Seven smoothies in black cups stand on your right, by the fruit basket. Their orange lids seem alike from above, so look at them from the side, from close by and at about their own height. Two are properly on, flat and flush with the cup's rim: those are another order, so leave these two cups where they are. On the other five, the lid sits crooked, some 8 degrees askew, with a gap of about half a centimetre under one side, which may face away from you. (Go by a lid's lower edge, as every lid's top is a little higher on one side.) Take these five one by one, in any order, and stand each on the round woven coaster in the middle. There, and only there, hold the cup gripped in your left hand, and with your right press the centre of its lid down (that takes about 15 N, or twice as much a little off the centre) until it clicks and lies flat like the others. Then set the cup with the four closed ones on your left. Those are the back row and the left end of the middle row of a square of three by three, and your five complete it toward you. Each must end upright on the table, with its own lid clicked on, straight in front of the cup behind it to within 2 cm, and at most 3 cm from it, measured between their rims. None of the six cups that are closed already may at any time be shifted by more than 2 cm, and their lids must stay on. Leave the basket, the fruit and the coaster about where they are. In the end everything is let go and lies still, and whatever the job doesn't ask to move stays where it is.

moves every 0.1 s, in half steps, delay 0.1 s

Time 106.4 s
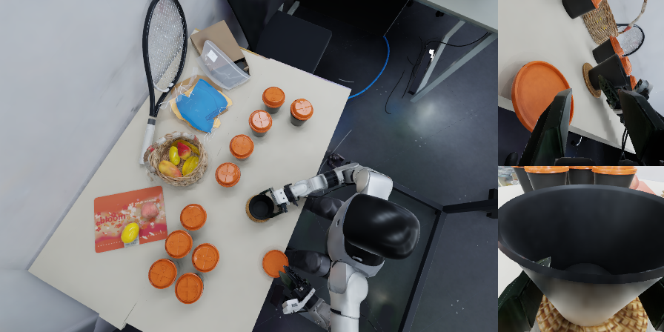C574 R509729274410518460460503592068e594714305 L527718223430517570524414545040e558671175

L533506480539500488500
L544526474538496476500
L545534473537496472500
L540544477537496472500
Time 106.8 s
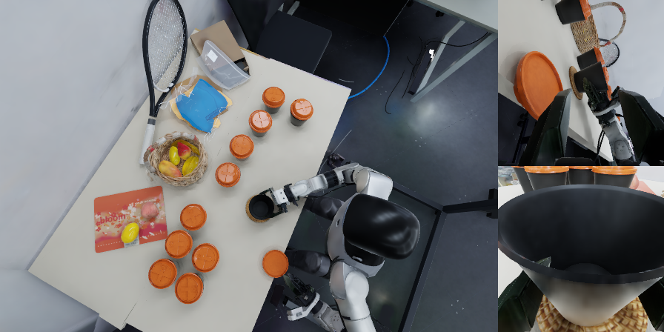C574 R509729274410518460460503592068e594714305 L531719219429504570519405524040e574674175

L533550480532498473500
L524540485522498479500
L521538491514498483500
L518536493511498485500e523530515
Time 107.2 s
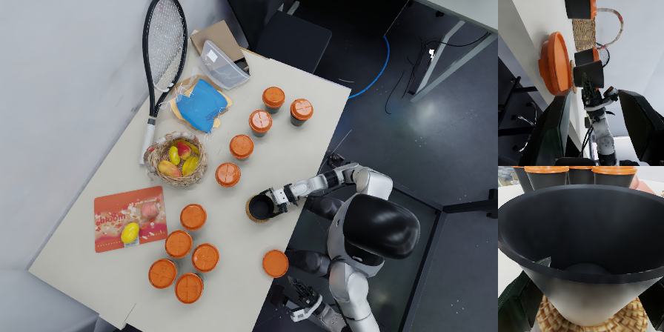C574 R509729274410518460460503592068e594714305 L534726216428499570509401508040e580681177

L516538494510498487500e525534518
L516532494508500488500
L512524495505502491500
L512520495504500492500
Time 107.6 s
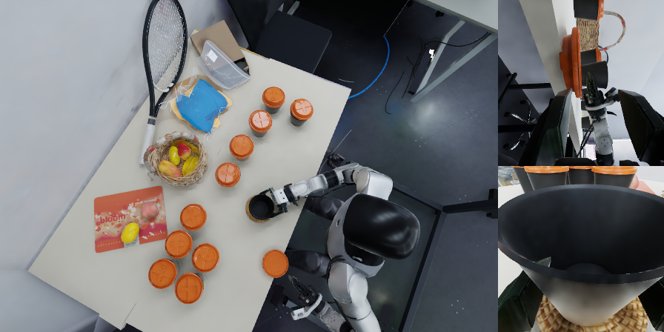C574 R509729274410518460460503592068e594714305 L535731215428498569504400502040e582687180

L512520498502500493500e521518516
L513522500502498493500e525520521
L509522498
L507516496
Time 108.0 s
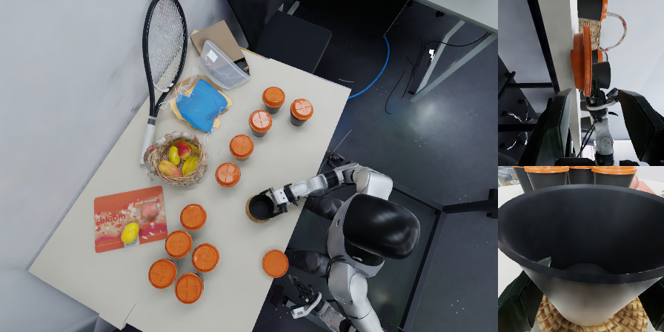C574 R509729274410518460460503592068e594714305 L536734216428498569503400500040e584690182

L510510497
L510504497e512504508
L509502498e512502508
L509502498
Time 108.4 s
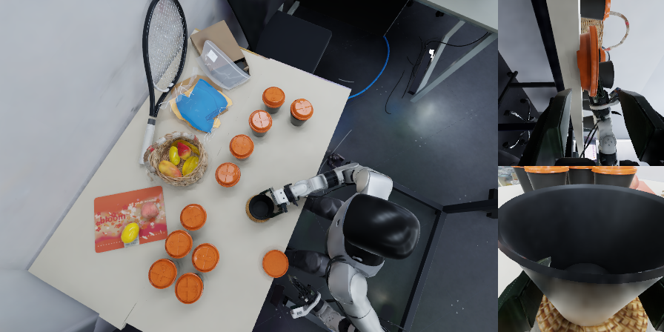C574 R509729274410518460460503592068e594714305 L536735215428499569503400501040e584691183

L507504496
L506504498
L504502499
L503502500
